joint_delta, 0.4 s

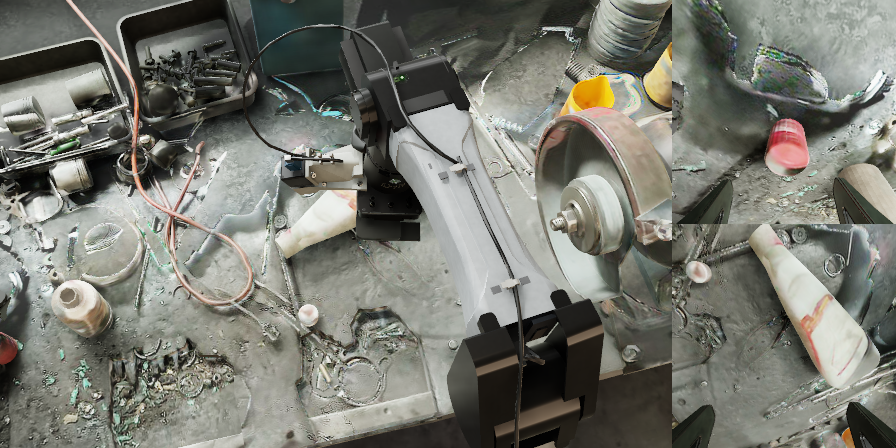R joints 5 113 108 -81 -1 -71, 392 -207 167, 8 1 -100, 97 -25 8, 92. L joints 9 113 89 -68 -1 -37, 360 297 84, -3 1 -100, 72 -70 -2, 72. Camera 78 -76 903, 37 -9 -92, -23 -97 0

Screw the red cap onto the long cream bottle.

R543624627465541325500 L501504498503506499501
